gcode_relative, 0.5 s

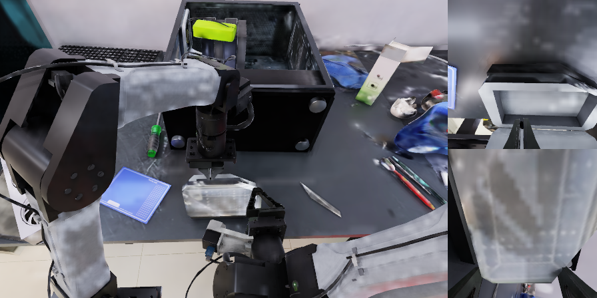R 170 -69 85, 97 7 -24, 24 0 97, 79. L 250 25 81, -13 4 -99, -1 -100 -4, 5. Camera -67 10 564, 63 -3 -77, -3 -100 1

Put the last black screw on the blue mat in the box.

T1 G91 G1 X0.0 Y0.0 Z0.0 A0.0 B0.0 C0.0 S69.9
T2 G91 G1 X-3.1 Y0.8 Z-21.4 A0.1 B-0.1 C0.1 S0.0
